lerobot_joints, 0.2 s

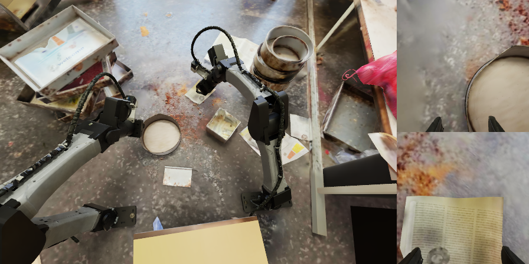R joints 16 141 123 -47 -16 -28, 544 -108 52, 32 37 -87, 74 -67 -1, 76. L joints -21 86 55 -29 -4 -7, 341 191 92, 48 -11 -87, -22 -97 0, 46. Camera 52 -14 714, 36 -7 -93, -10 -99 3
{"right_j1.pos": 16.0, "right_j2.pos": 141.1, "right_j3.pos": 123.5, "right_j4.pos": -47.0, "right_j5.pos": -15.5, "right_j6.pos": -28.4, "right_grip.pos": 82, "left_j1.pos": -21.0, "left_j2.pos": 86.5, "left_j3.pos": 54.7, "left_j4.pos": -29.1, "left_j5.pos": -4.1, "left_j6.pos": -7.1, "left_grip.pos": 49}

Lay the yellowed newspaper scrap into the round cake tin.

{"right_j1.pos": 16.3, "right_j2.pos": 140.3, "right_j3.pos": 119.4, "right_j4.pos": -43.7, "right_j5.pos": -14.7, "right_j6.pos": -27.7, "right_grip.pos": 81, "left_j1.pos": -21.2, "left_j2.pos": 87.3, "left_j3.pos": 52.5, "left_j4.pos": -26.0, "left_j5.pos": -4.1, "left_j6.pos": -7.3, "left_grip.pos": 49}
